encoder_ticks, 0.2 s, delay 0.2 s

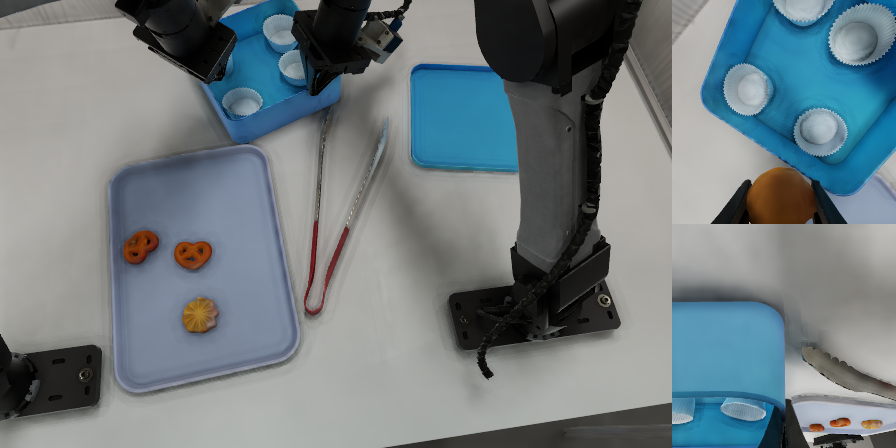R joints 25 122 94 -61 -20 94, 347 -86 56, -13 32 -94, -93 -36 0, 2. L joints -39 113 92 -52 -10 1, 360 55 108, 33 -4 -94, -60 -78 -18, 42. Camera -100 -52 597, 40 -6 -92, -14 -99 0
2331,3437,3115,1359,1816,3112,2,1601,3329,3090,1452,1931,2063,42

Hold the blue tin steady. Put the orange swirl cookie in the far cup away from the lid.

2331,3437,3115,1359,1816,3112,0,1671,3497,3295,1444,1918,2181,0
